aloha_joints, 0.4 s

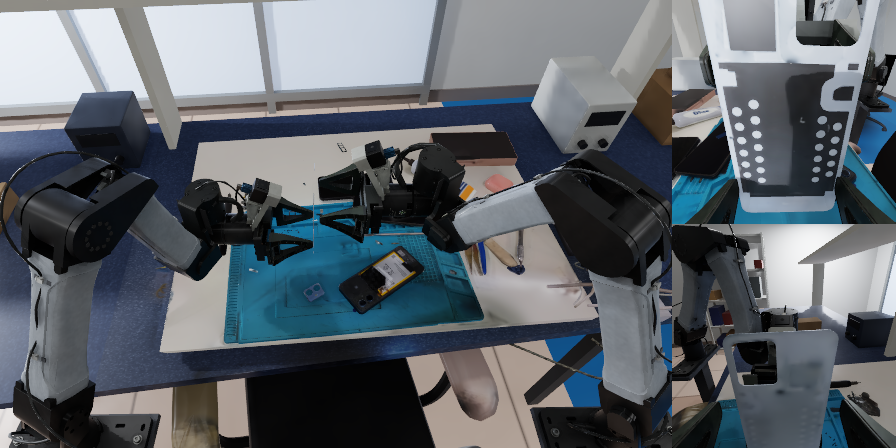R joints 38 123 66 59 -53 5, 330 29 187, -1 100 3, 100 1 -4, 87. L joints -27 126 50 74 64 -1, 327 66 113, -1 -100 -1, -100 1 4, 70. Camera -157 19 710, 64 -1 -77, -1 -100 0
[-0.464, 2.198, 0.876, 1.293, 1.110, -0.009, 0.76, 0.666, 2.140, 1.154, 1.035, -0.917, 0.081, 0.95]

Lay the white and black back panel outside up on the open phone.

[-0.464, 2.198, 0.876, 1.293, 1.110, -0.009, 0.64, 0.686, 2.158, 1.190, 1.027, -0.894, 0.082, 0.93]
